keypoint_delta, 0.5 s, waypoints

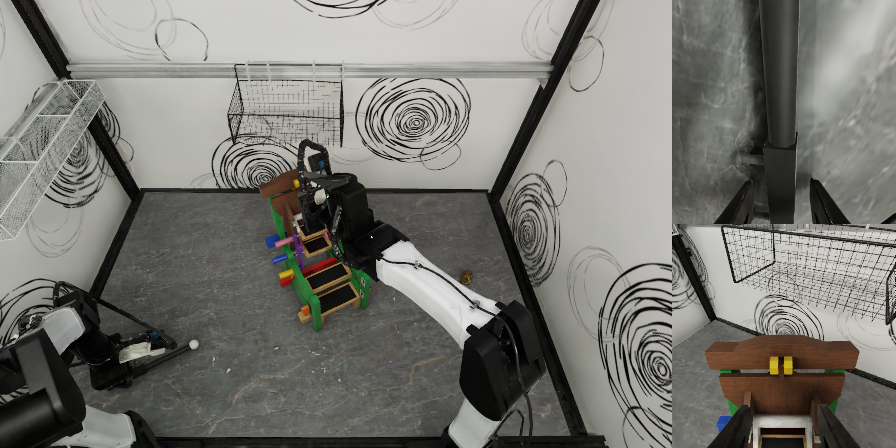R -45 582 568, -45 31 84, 88 0 47, 46. L -461 878 288, 4 100 -5, 48 -7 -87, 41. Camera 897, 1 77 64, 100 -1 0

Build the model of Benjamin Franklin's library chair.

R500500500496501498505500502 L500501500481502535520497464
